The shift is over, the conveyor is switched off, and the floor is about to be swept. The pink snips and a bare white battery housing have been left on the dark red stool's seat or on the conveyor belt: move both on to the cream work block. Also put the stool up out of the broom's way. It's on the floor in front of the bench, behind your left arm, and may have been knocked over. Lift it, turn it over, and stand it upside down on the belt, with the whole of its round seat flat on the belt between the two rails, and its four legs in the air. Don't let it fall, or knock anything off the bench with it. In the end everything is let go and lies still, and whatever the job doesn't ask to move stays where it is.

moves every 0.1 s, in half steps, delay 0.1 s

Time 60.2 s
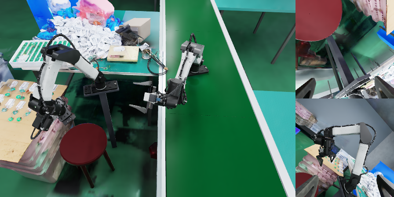C549 R481657388402481507519433572094 L393717406504583555436460566094

R511508447508490515500 L522524459510494516500
R511508459508492513500 L520526462509494518500
R510502470505494510500 L519526462508494520500
R509500473503494511500 L522536450510490522500
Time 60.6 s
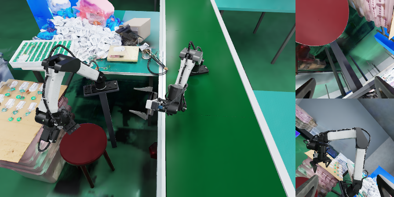C549 R482658381403475504521431569094 L397725396497582557435455562094

R508504475501494509500 L518526464510490520500
R507508479502494507500 L515526467510490522500
R506508481503494505500 L512526468509490524500
R505506483503494505500 L515536459509488526500
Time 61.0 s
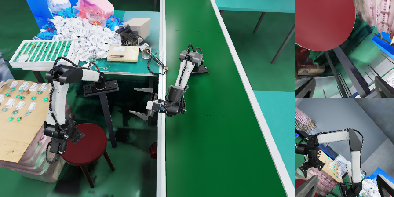C549 R483658380404473504522431569094 L401733389490581557434452558094

R505506483501494504500 L515526471510488522500
R505506485501494504500 L517528474509488524500
R504508487 L513530473509488526500
R503506490 L515540465508486528500
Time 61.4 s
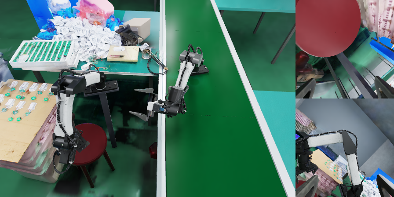C549 R483659379404472502522431569094 L406742380481580557435447554094

R502502494 L513528479509488524500
L514530483509486526500
L512532481508486528500
L515544471507482532500
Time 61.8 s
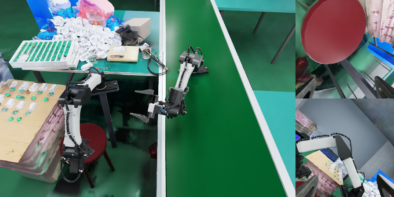C549 R483659378404471501522431569094 L409750374473579555435443550094

L511530485508486528500
L510530495510484528500
L506532494509484530500
L508544488507482532500
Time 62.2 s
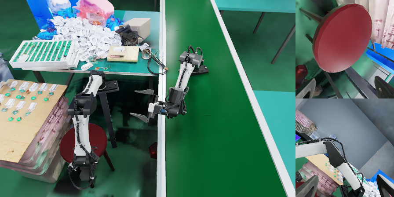C549 R483659378404471501522431569094 L414761369463577552437438547094

L506528500510484528500
L505528512512482529500
L499532510510482533500
L500544506508480534500
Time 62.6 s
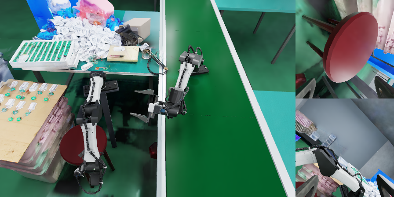C549 R483659378404471501522431569094 L417772365454575548438434543094

L498530514511482531500
L495520523512484529500
L489508520510484528500
L487508515508484528500
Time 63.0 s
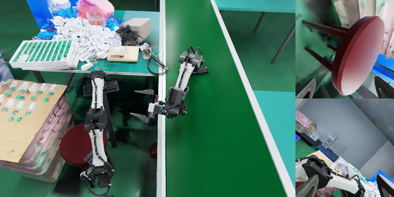C549 R483659378404471501522431569094 L419784365444571543442429540094

L488506517509486526500
L489502520511486525500
L490490518510488522500
L489484515510490522500
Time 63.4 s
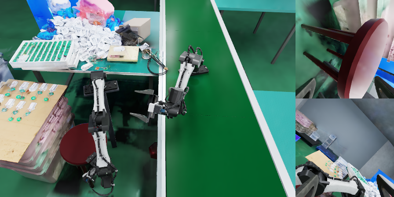C549 R483659378404471501522431569094 L419790366439568541443427538094

L489482515510490522500
L489484515510490520500
L489484522512490521500
L489484522512490521500
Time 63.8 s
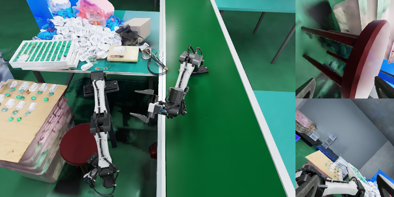C549 R483659378404471501522431569094 L419793366437567539445426538094

L488478517511490518500
L489472515511492518500
L489466513510492516500
L489468513510492516500
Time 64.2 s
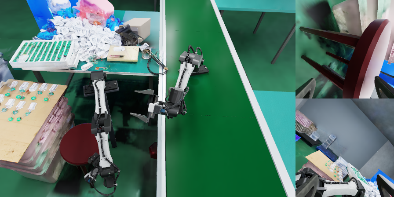C549 R483659378404471501522431569094 L419794367435566538446425537094

L489468513510492516500
L493466502506492514500
L494466500506494513500
L495470503506496508500
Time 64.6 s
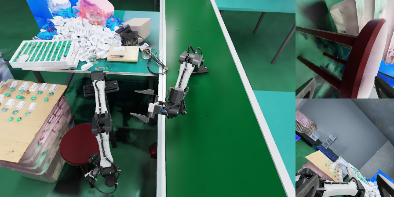C549 R483659378404471501522431569094 L418793369431562538448421533094

L496476501504498506500
L497482497
L502484486
L503488484
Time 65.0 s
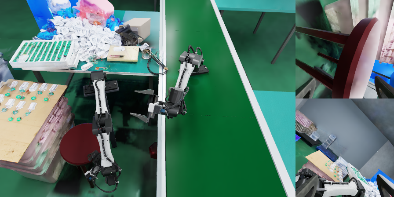C549 R483659378404471501522431569094 L417792371429558540450419530094

L504492487
L502498492
hold
hold
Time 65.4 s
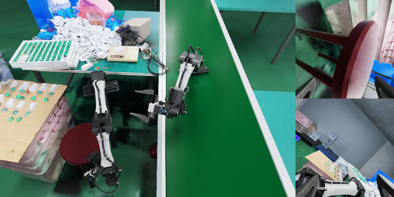C549 R483659378404471501522431569094 L418790369429559539450419531094

L501504498
L501504498
L500504500
L500504500
L500504500
L500504500
L502504501
L501504503
L501504503
L501504503
L498508508
L494510511502500501500
L487518521505500504500
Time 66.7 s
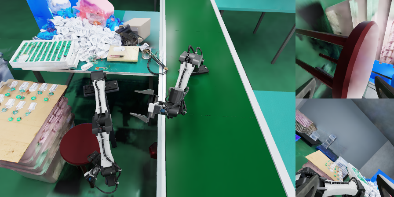C549 R483659378404471501522431569094 L418790369429559539450419531094

L481522527507500504500
L480522529507500504500
L478528537508498507500
L475532545508498507500
L472534548510498507500
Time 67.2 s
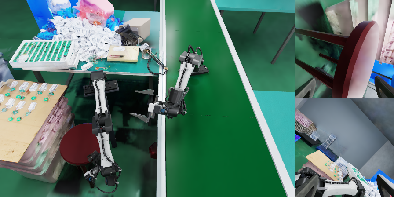C549 R483659378404471501522431569094 L417791370429558539450419531094

L473532546510498507500
L478526531506498506500
L476528534508498507500
L476530541508496507500
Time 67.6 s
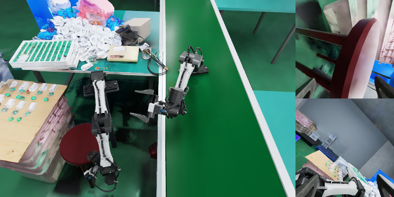C549 R483659378404471501522431569094 L416792371428557539451418530094

L475532545510498507500
L477530545510498507500
L480526538508498507500
L481524534506498506500
